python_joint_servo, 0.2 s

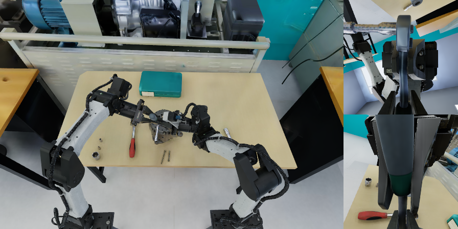R joints 27 99 55 37 -52 -23, 346 16 230, 19 98 -7, 94 -16 30, 10. L joints -21 108 101 -58 66 -96, 331 19 269, -16 -92 -37, 89 -30 34, 18. Camera -99 -23 948, 56 -2 -83, -2 -100 1
right.servo_j([0.477, 1.723, 0.962, 0.644, -0.902, -0.403])
right.gripper.move(0.010)
left.servo_j([-0.364, 1.886, 1.769, -1.014, 1.154, -1.672])
left.gripper.move(0.018)

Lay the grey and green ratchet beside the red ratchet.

right.servo_j([0.477, 1.723, 0.960, 0.646, -0.900, -0.405])
right.gripper.move(0.000)
left.servo_j([-0.361, 1.881, 1.753, -1.004, 1.147, -1.674])
left.gripper.move(0.000)
